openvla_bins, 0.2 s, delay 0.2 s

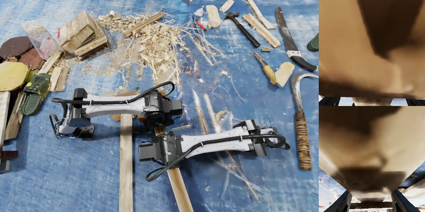R 16 155 620, -8 0 100, -95 30 -8, 58. L 1 109 647, 8 53 84, 95 -30 10, 91. Camera 712, -3 -33 -94

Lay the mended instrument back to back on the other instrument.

128 128 128 128 128 128 47 128 128 128 128 128 128 142
